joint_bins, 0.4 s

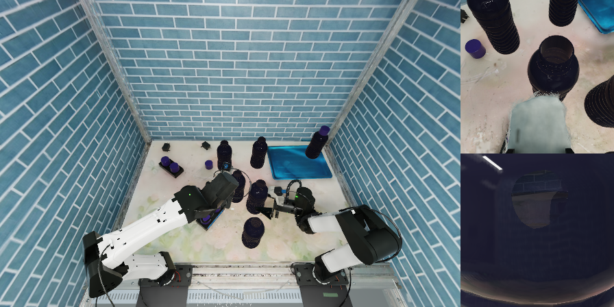R joints 19 88 18 57 -54 -11, 257 -72 131, 28 95 -13, 96 -28 -1, 74. L joints -55 72 70 -49 -25 -24, 246 81 246, 67 -23 -71, -35 -94 -3, 34. Camera -115 70 882, 65 -2 -76, -1 -100 2

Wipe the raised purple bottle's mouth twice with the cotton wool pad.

128 128 128 127 128 128 94 170 122 95 163 158 156 0
